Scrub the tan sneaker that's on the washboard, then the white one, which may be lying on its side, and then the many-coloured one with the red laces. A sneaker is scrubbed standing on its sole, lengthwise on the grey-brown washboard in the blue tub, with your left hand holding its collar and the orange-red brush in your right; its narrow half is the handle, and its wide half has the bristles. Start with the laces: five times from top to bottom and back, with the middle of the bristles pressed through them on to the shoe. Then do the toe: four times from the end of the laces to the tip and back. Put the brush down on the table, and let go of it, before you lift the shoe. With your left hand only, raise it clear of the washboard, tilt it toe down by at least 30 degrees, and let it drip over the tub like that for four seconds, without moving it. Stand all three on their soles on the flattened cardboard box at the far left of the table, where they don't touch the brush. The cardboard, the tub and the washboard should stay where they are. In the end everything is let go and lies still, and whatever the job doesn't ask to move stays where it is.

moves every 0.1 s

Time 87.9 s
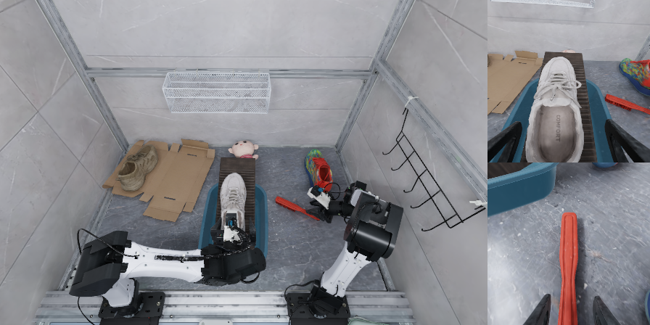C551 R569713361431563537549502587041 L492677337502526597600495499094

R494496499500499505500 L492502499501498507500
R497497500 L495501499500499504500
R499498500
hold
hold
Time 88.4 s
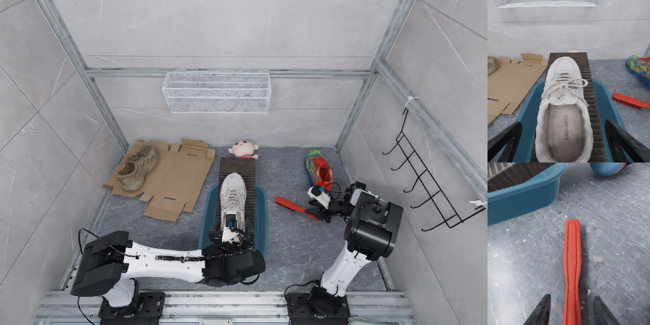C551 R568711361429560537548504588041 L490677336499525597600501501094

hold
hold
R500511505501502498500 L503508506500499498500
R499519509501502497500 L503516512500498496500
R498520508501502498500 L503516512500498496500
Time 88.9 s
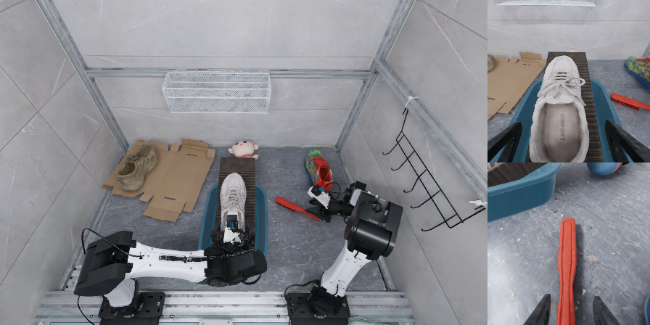C551 R569713363430560539549501587041 L492679337499525597600498501094

R496523504 L499517514
R493522501498501499500 L497517514
R492521500 L496518515
R492520499 L497519513499500502500
R495515498 L499514509
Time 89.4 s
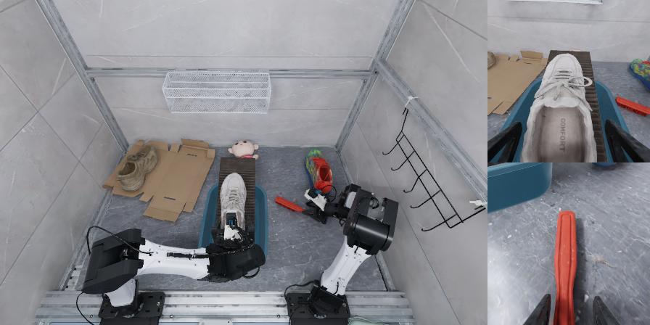C551 R567719364430560539549502587041 L491683341497523597600496504094

R496513498 L500513507498502502500
R496512498 L498513507498502502500
R494514497497501499500 L496515509497501502500
R494516497496500499500 L496517510497501502500
R494516497496500499500 L497517509497502502500
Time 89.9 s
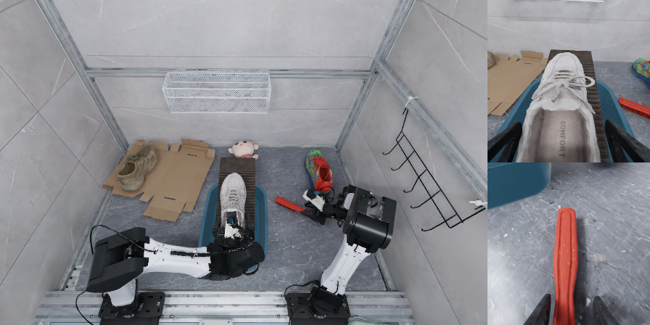C551 R566722364430560539549502587041 L491685343496523597600497505094

R495513497497501499500 L498515506497502502500
R497510497 L498512504497502502500
R497508497 L499509503497502501500
R498507496 L499508503497502501500
R497507496 L499508503497502501500
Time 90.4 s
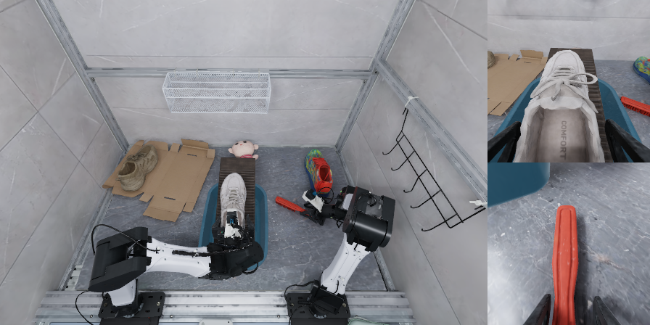C551 R566723364430559539550502587041 L491686344496523597600498505094

R497507496 L499508503497502501500
R498506497 L498508503
R500503499 L499506501
R501502499 L500503500
hold
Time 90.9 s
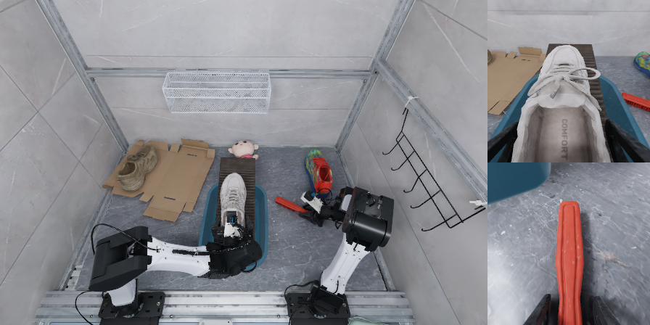C551 R565724363430561538550504586041 L490689345497526597600499503094

hold
hold
hold
hold
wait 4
R500499500500499500460 L499499500501500500460
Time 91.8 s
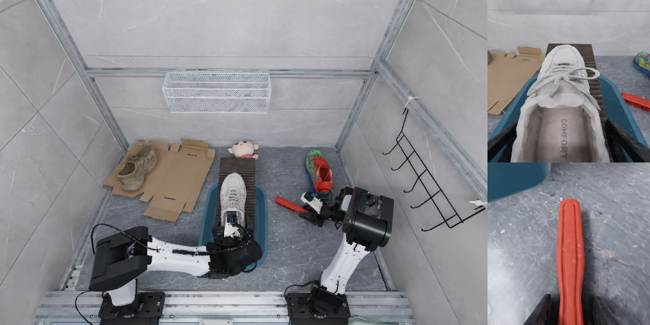C551 R565725363431561538550504586030 L490689345497526597600499503087

R500499501500499500460 L499500500501500500460
R500499501500499500481 L500499500500500499460
R500498501500500500482 L501499501500500499460
R500498501501500500482 L500499501500500499460
R500498502 L500499501500500499460
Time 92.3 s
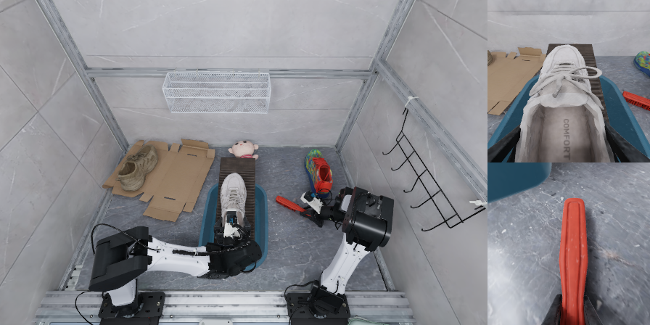C551 R565725363431561537550504586019 L490689345497526597600499503077

R499489499499500501490
R498481495497500502490
R496467495496500502490
R496456497
R494450497
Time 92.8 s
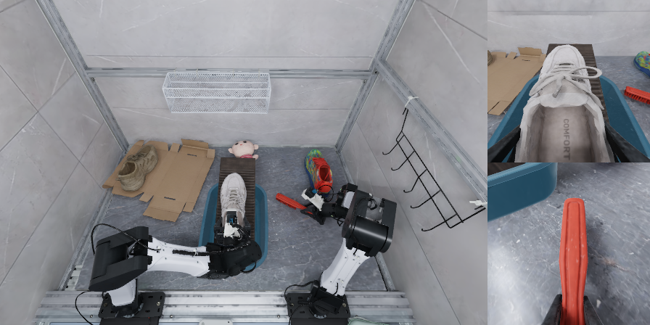C551 R564716362430562536550507586019 L490689345497525597600499503077

R492451495497501501490
R489454492495502501490
R488456491494502501490
R488456490494502501490
R489455491495502501490
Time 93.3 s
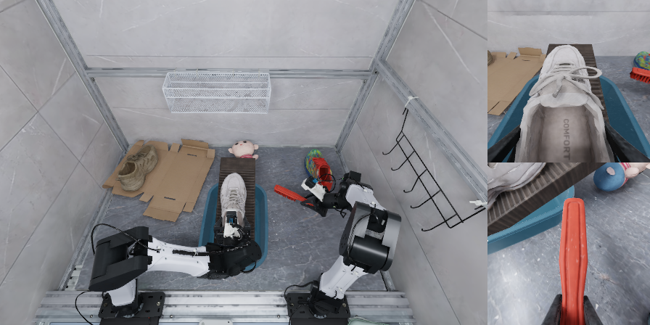C551 R560698360430562535549507587019 L490689345498525597600499503077

R489455491495503501490
R489455491495503501490
R488455492495503501490
R489455493495503501490
R485458492494504501490
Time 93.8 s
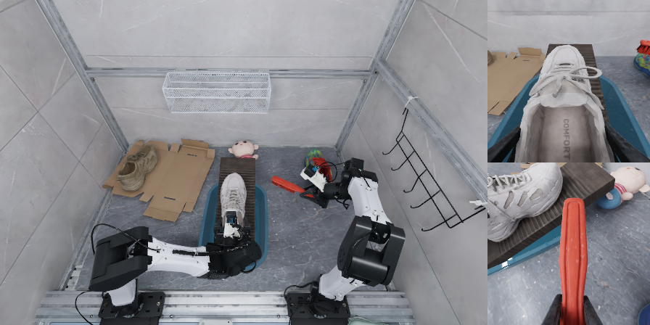C551 R555680359430563534550509586019 L490689345498525597600499503077

R482460491494505500490
R475467489494505500490
R471472489495506499490
R468482488495506500490
R467488489495507500490
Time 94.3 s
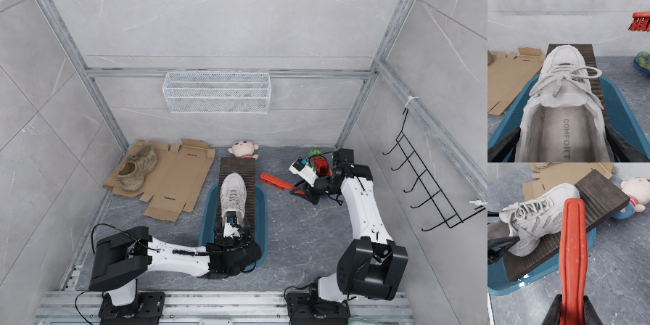C551 R543669353431566530551514585019 L490689345498525597600499503077

R466495489494507500490
R466501490493507500490
R466502491494507500490
R465501492495508500490
R465499492497505500490
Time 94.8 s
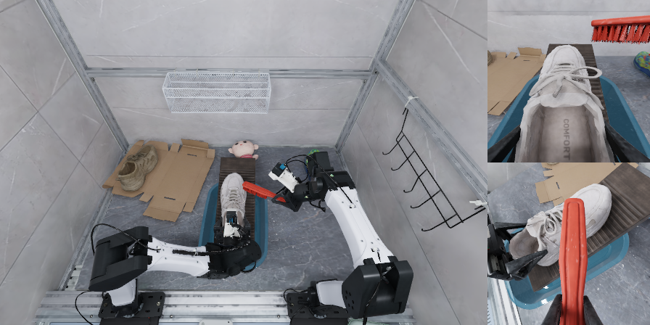C551 R526669345432569523551523583019 L490689345498525597600499503077

R467497494499503501490
R478497501501503501490
R482501503502499502490
R483502503503495503490
R482504502503492504490
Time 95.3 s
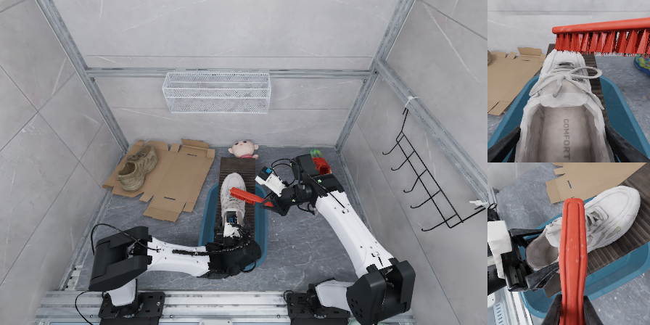C551 R517669341431570518547525584019 L490689345498526597600499503077

R481505502503491504490
R484504503503492505490
R486503504503492505490
R487503505504491506490
R487504506503490506490
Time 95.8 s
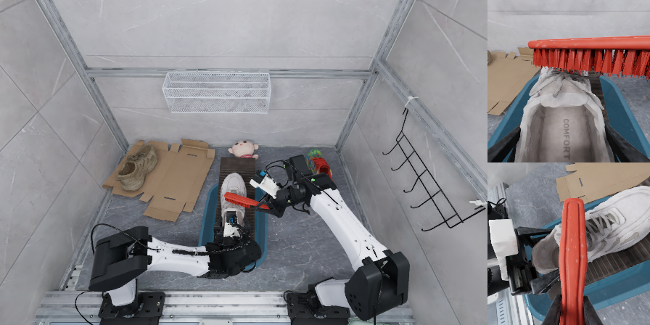C551 R513671339429569511540528588019 L490689345498526597600499503077

R487504506503490506490
R487504505503490506490
R488501504504491506490
R489498504505493505490
R491496505505495505490
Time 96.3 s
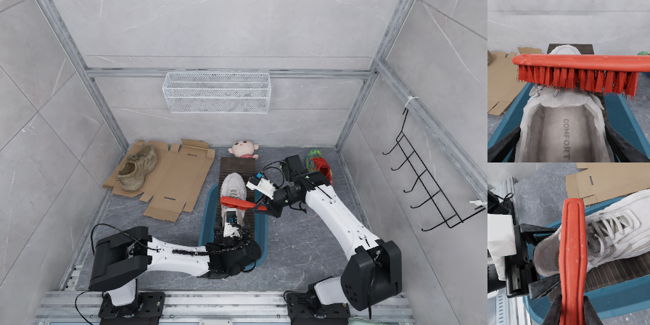C551 R511674339427568504532529590019 L490689345498526597600499503077

R493496506504496505490
R494496507504497504490
R494496507503498504490
R495495507503499504490
R495495506503499504490
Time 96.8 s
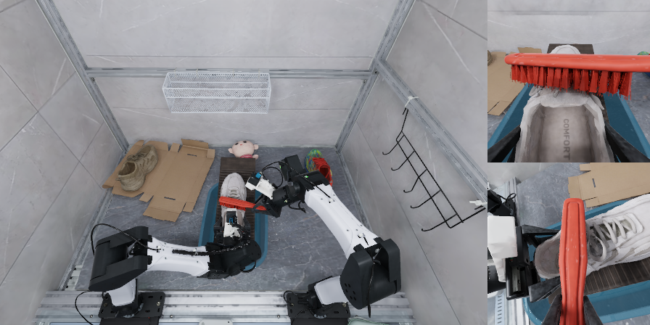C551 R510674340425566503529529591019 L490689345498526597600499503077

R497495505503499503490
R498497503
R499499502
hold
hold
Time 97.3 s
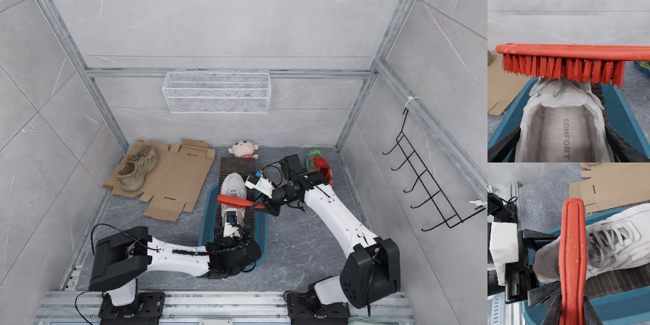C551 R509673340424565504528527592019 L490689345498526597600499503077

hold
hold
R503504498502495500490
R505509496503490500490
R504518506505492500490
R504524517505496500490
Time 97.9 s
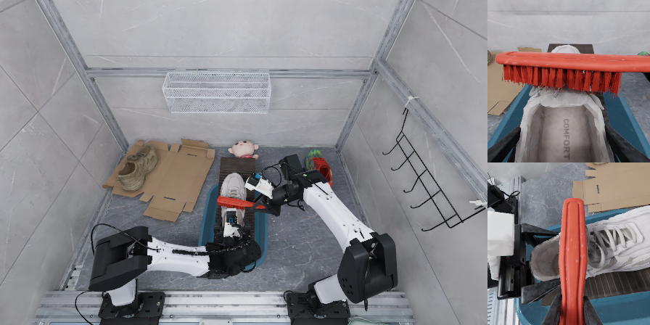C551 R510675341423564501522524595019 L490689345498526597600499503077

R502524529505499500490
R502524536504500500490
R502519535503500499490
R505517542505501496490
R507515545506502495490
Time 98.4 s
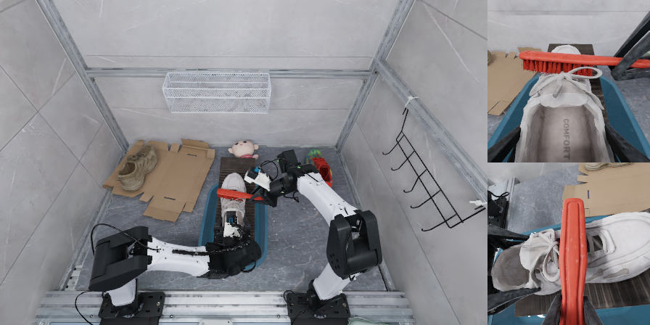C551 R509681355421561502518520596019 L490689345498526597600499503077

R508513537506502495490
R507507531502503495490
R506501525498502496490
R507503511494503496490
R508508489490503496490
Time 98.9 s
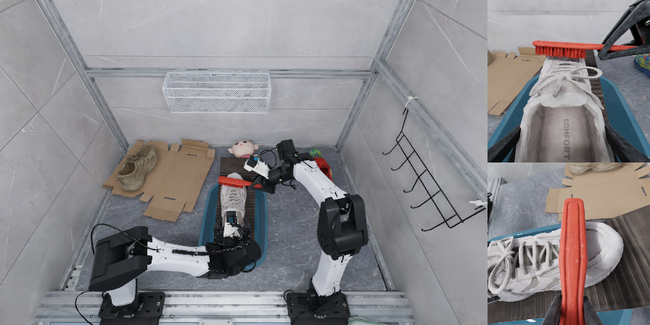C551 R509682367421562505519517597019 L490689345498526597600499503077

R508508464485502496490
R507507450483502496490
R508506450482502496490
R507500448486503496490
R505494448490502496490
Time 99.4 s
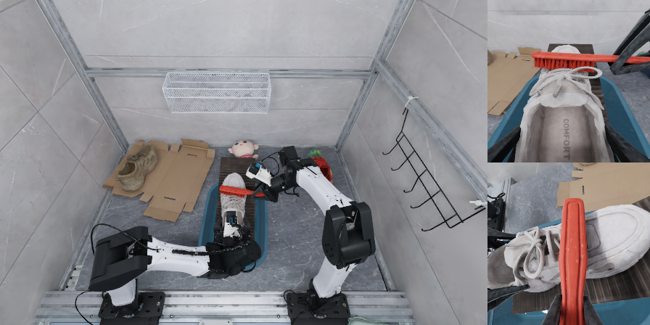C551 R511682356422562500521526594019 L490689345498526597600499503077

R504492449494502497490
R503493452497501497490
R505497459501501497490
R505504483503502497490
R504509506505502497490
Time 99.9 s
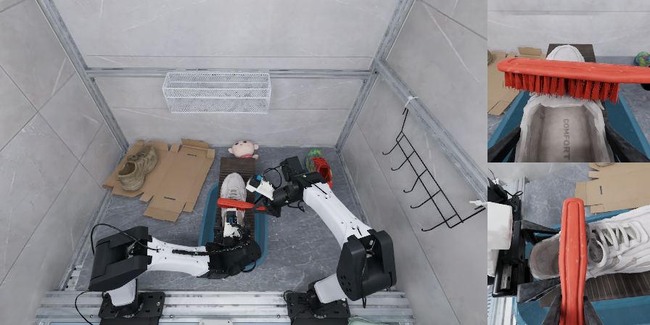C551 R510677341421562500518524595019 L490689345498526597600499503077

R504515529505502496490
R503521539504502496490
R504519542504502496490
R507518545506503495490
R508515546506503494490
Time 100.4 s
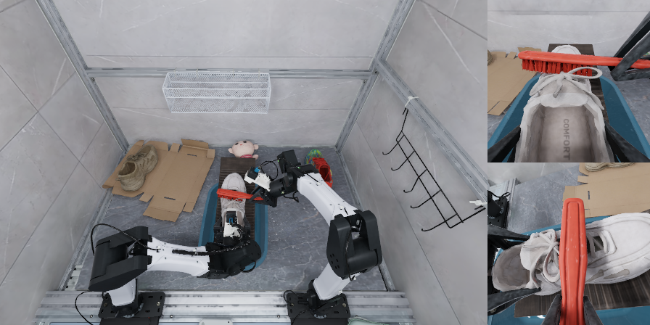C551 R509681355421561502518520596019 L490689345498526597600499503077

R508512538506503494490
R507507532502503495490
R507502525498502496490
R508503510494503496490
R508507489489503496490
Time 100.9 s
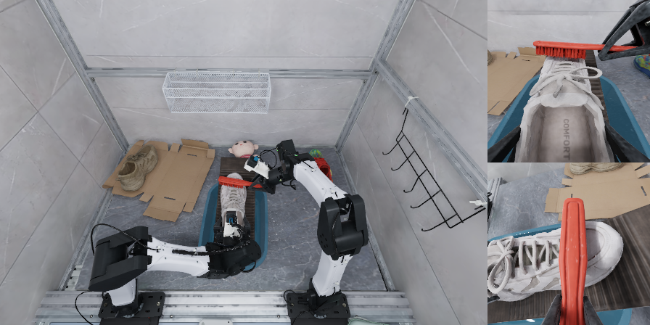C551 R509682367421562505520516597019 L490689345498526597600499503077

R507507464485502496490
R507506450483502496490
R508506449482502496490
R507500447486502496490
R505494448491502496490
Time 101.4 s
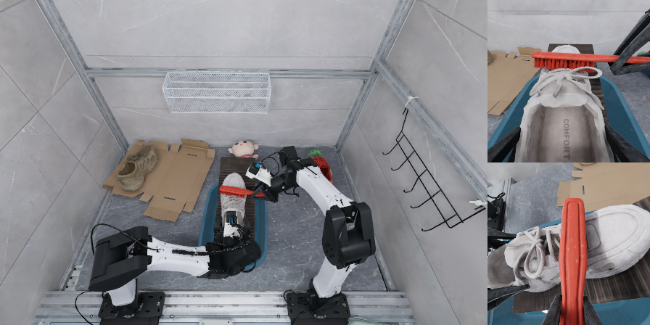C551 R511682356422563500521526594019 L490689345498526597600499503077

R504492449494502497490
R503493452497501497490
R504496460501501497490
R505505483503502497490
R505510506505502497490
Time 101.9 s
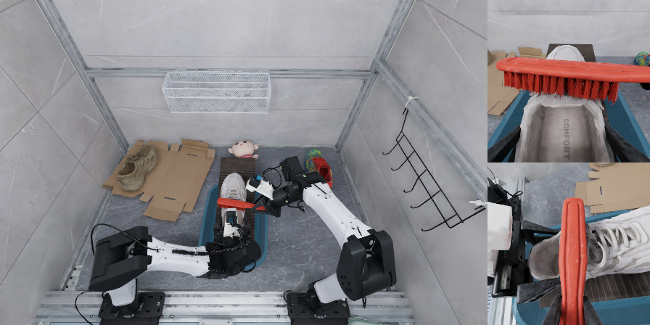C551 R510677341421562499518525595019 L490689345498526597600499503077

R504515528505502496490
R503521539503502496490
R504519542504502496490
R507518543505503495490
R508515538505503494490
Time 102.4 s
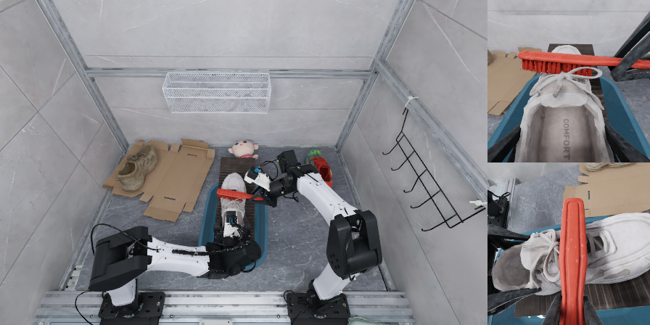C551 R509681354421561502518520596019 L490689345498526597600499503077

R509513534505503494490
R508510525504503495490
R507498526502503495490
R506488531500503496490
R506489526499503496490
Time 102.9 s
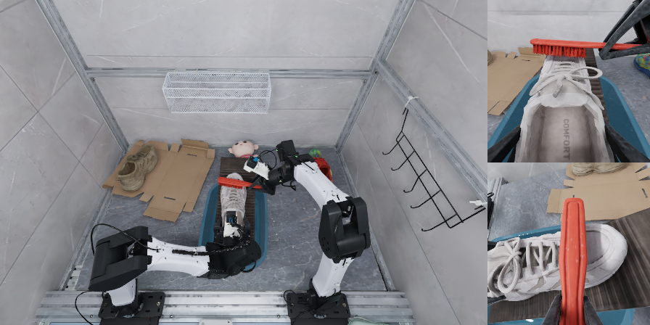C551 R509680367421561507519514597019 L490689345498526597600499503077

R508498510497502496490
R508507495495502495490
R507509494495501496490
R506507496496502496490
R506507497497502496490
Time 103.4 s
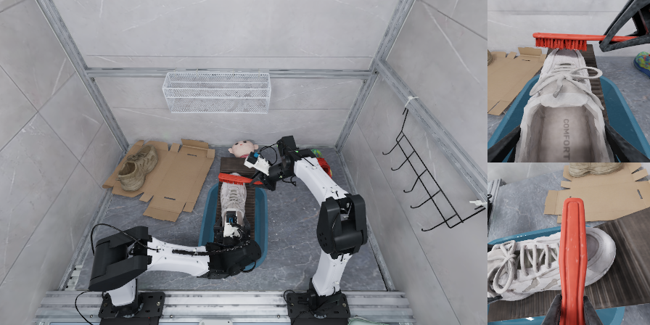C551 R509679368422562506520516597019 L490689345498526597600499503077

R505506498498502497490
R504505499498501497490
R503503499
R502503499
hold
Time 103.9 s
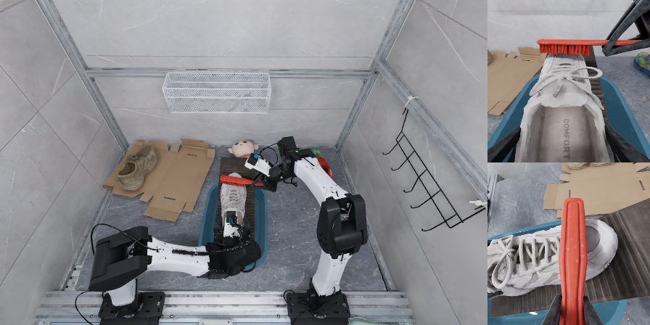C551 R511680368424565505522517596019 L490689345498526597600499503077

hold
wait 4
R499498501
R501506490497500501490
R502514480493500502490
R502514465489500501490
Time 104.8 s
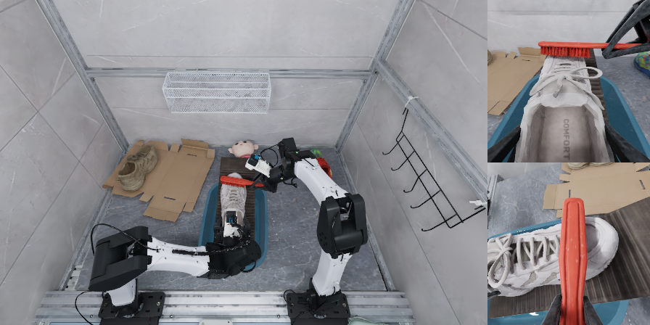C551 R511682367423563505521518596019 L490689345497526597600499503077

R502509451485501500490
R503507449483501498490
R503502445485501497490
R501496444490501498490
R501492446493501498490
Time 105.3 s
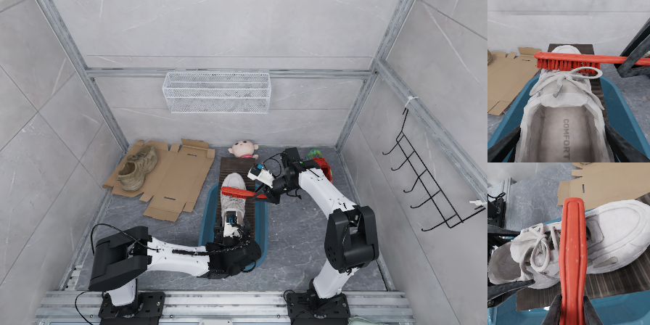C551 R512682355422563501522526594019 L490689345497526597600499503077

R500491449497500498490
R499494456501499499490
R500502481504500499490
R500507502505499499490
R499514524504500499490
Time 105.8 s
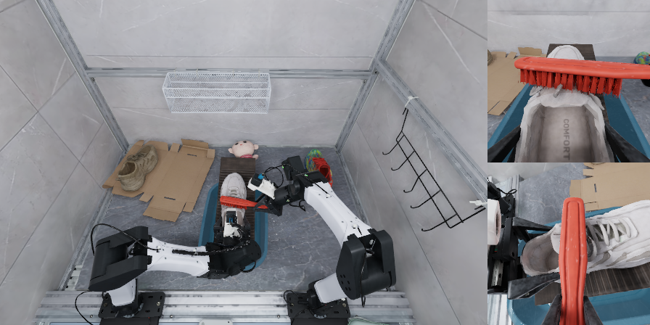C551 R512678344422563502521523595019 L490689345497526597600499503077

R499518537504500499490
R499519541505500498490
R503518545507501496490
R505516547508502495490
R506513539507502495490
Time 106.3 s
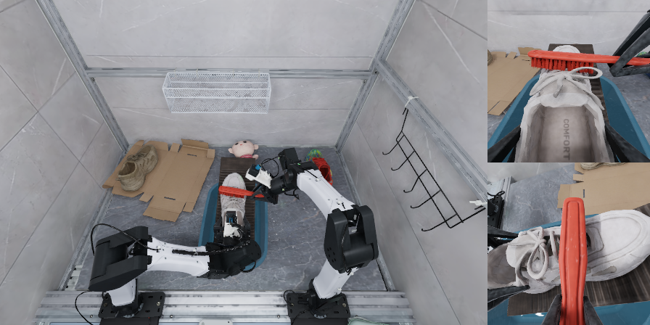C551 R510683358421562503519520596019 L490689345497526597600499503077

R505508533503502496490
R504502528499502496490
R505503514496503496490
R506507494492503497490
R507508470488503497490
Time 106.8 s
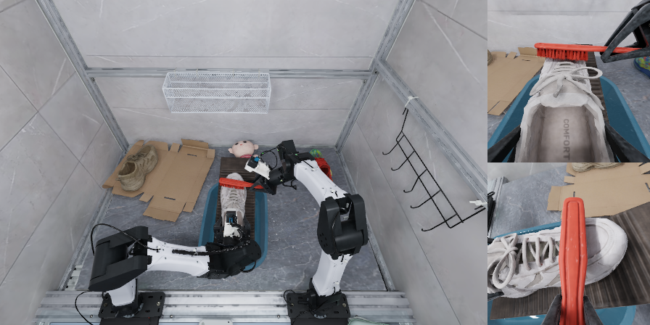C551 R510682366422562504519519596019 L490689345497526597600499503077

R506506456485503497490
R506505453484503497490
R505500449486502497490
R504494449491502497490
R502491449494501498490
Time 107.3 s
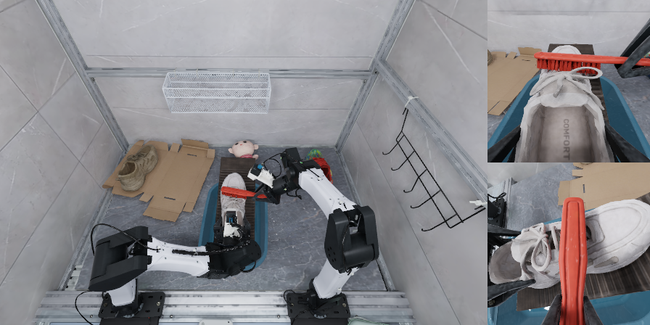C551 R512681353422563501522526594019 L490689345497526597600499503077

R500491449498500498490
R499493456501500499490
R500501480504500499490
R499507503505499499490
R499514525504500499490
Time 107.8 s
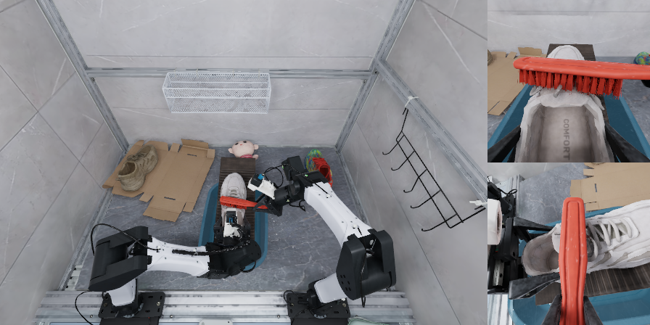C551 R512678343422563501520523595019 L490689345497526597600499503077

R499518537505500499490
R500519541505500498490
R503518545507501496490
R505516548508502495490
R505513540507502495490
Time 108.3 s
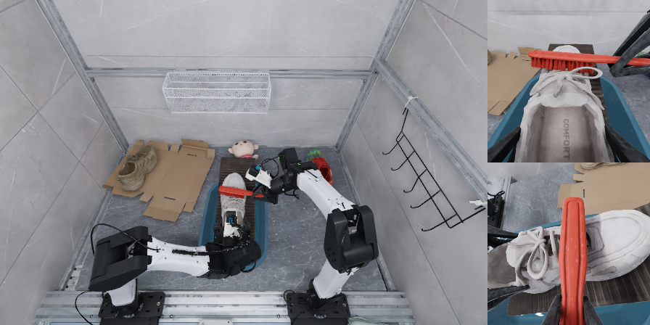C551 R510683358421562503519520596019 L490689345497526597600499503077

R505508534503502496490
R504502528500502496490
R505503513496503496490
R506506494492503497490
R507507471488503497490
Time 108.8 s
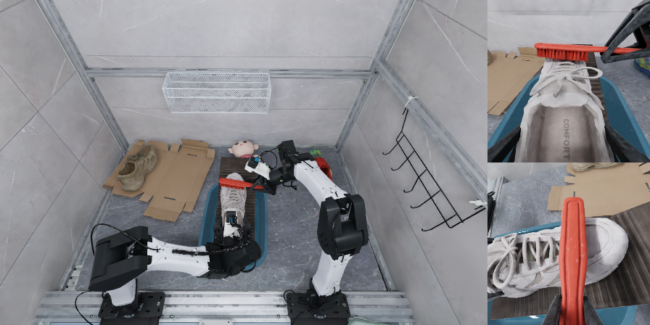C551 R510682366422562503519519596019 L490689345497526597600499503077

R506506457485503497490
R506505454484503497490
R505500448486502497490
R504495448490502497490
R502491447493501498490
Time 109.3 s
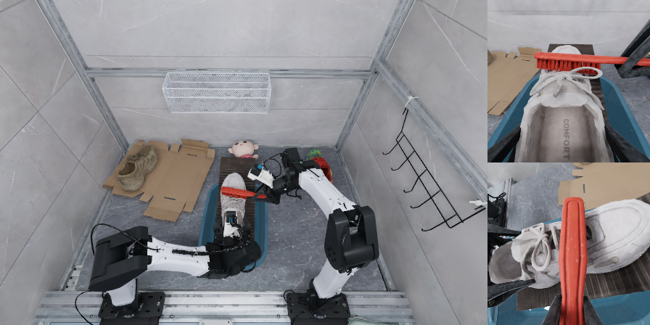C551 R512682355422563501522526594019 L490689345497526597600499503077

R500486448497499498490
R500482453500498499490
R500490483502495500490
R501498509502492501490
R500506524501491501490
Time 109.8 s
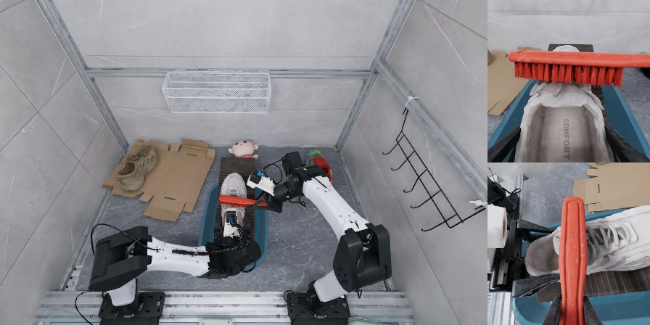C551 R512676344423564498518524595019 L490689345497526597600499503077

R499508532504490502490
R499504528507490503490
R497499525509490504490
R497498518508491504490
R497499513508492504490
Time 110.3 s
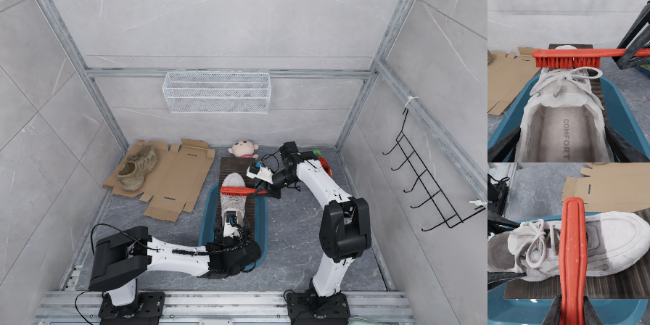C551 R513681359424565496508515599019 L490689345497526597600499503077

R497500510509493504490
R497499509509494504490
R496498509509494504490
R496497507507496504490
R496497507507496504490
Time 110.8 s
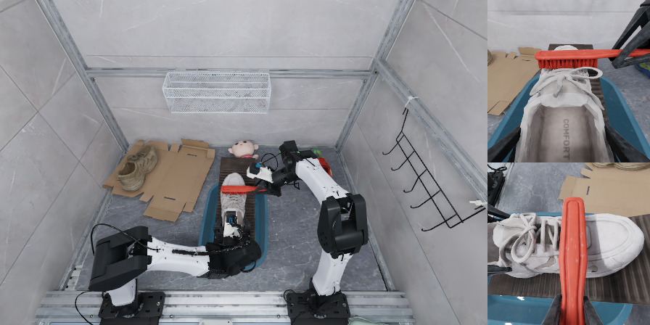C551 R513683363424565497502506600019 L490689345497526597600499503077

R497498507507496504490
R497500508508496504490
R497501508508496504490
R496500506507496504490
R496500502504497503490
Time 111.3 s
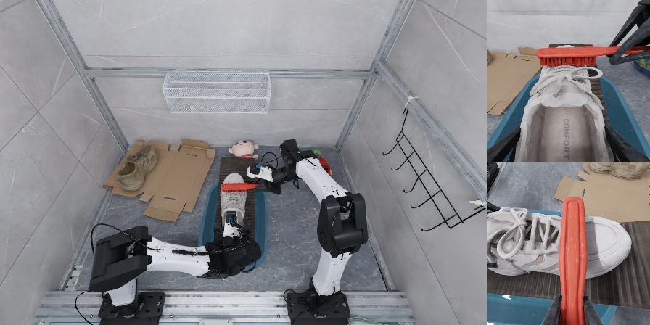C551 R513683366424565501498496600019 L490689345497526597600499503077

R497501500501498503490
R497500498500498503490
R497500497499499503490
R497500497499499503490
R497499497499499503490
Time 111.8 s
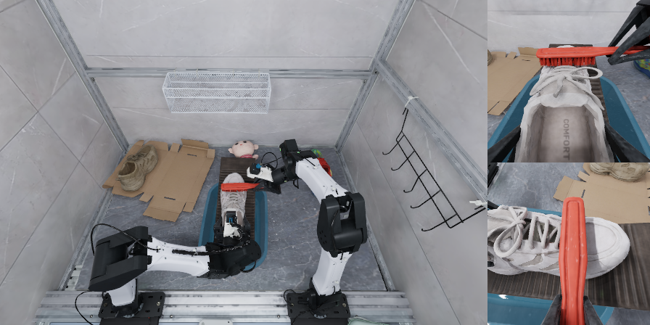C551 R513683367423564501497494600019 L490689345497525597600499503077

R497500497499499503490
R498501497
R499502497
R500502498
hold
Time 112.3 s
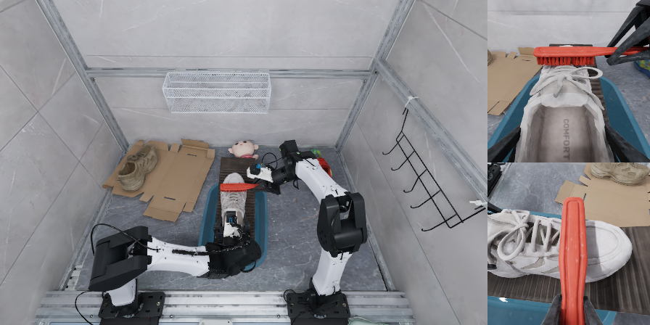C551 R513683366422562500496495600019 L490689345497525597600499503077

hold
hold
R500506511506501499490
R500511522513501500490
R501509530515501499490
R502503536515501498490
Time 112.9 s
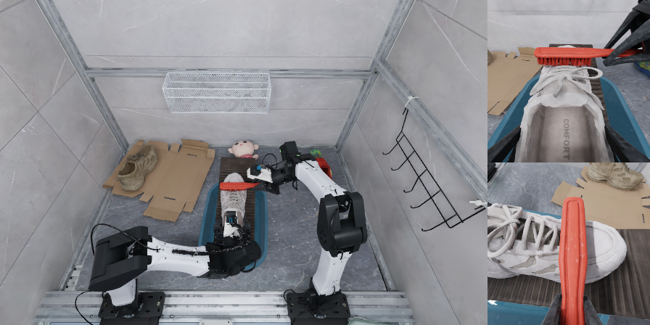C551 R512685369420560503495488599019 L490689345497525597600499503077

R503500542510501497490
R505498548506502496490
R506498548502504495490
R508500539498504494490
R508504520497505494490
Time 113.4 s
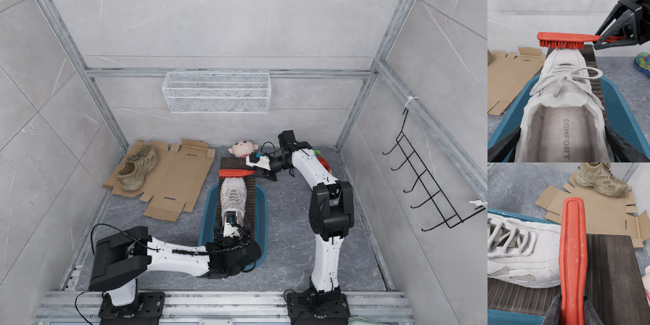C551 R510683382418557505494484599019 L490689345497525597600499503077

R508506505498504494490
R509510485497504494490
R509511472495504494490
R509511460491504493490
R507513454488503492490
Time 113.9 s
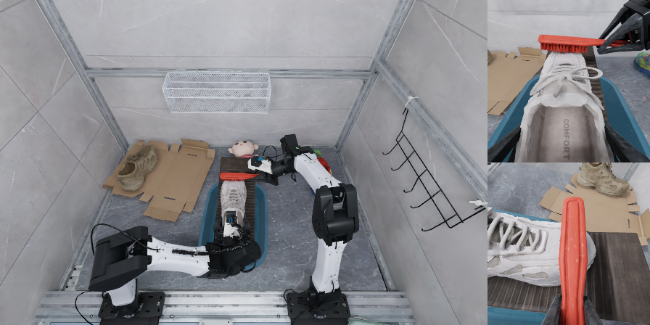C551 R512684377418557505496486599019 L490689345497525597600499503077

R506512463491503492490
R505510469494502492490
R503507487501502493490
R502505503507502493490
R503503518511502493490
